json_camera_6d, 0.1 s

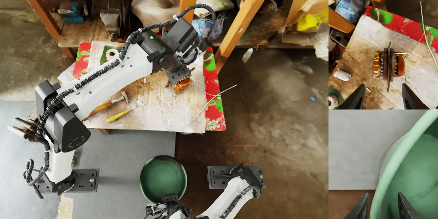R 13 442 871, -23 15 96, -8 -99 13, 45. L 49 -147 637, 28 -7 96, 49 87 -8, 57. Camera 1039, 6 -36 -93
{"right": {"position": [0.013, 0.442, 0.871], "rotation": [-0.969, 0.048, -0.242, -0.081, -0.988, 0.131], "gripper": 0.045}, "left": {"position": [0.049, -0.147, 0.637], "rotation": [0.828, -0.487, -0.279, 0.486, 0.870, -0.078], "gripper": 0.057}}

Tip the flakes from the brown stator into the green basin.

{"right": {"position": [0.012, 0.443, 0.869], "rotation": [-0.967, 0.049, -0.248, -0.085, -0.987, 0.135], "gripper": 0.046}, "left": {"position": [0.063, -0.143, 0.642], "rotation": [0.849, -0.452, -0.274, 0.446, 0.891, -0.090], "gripper": 0.056}}
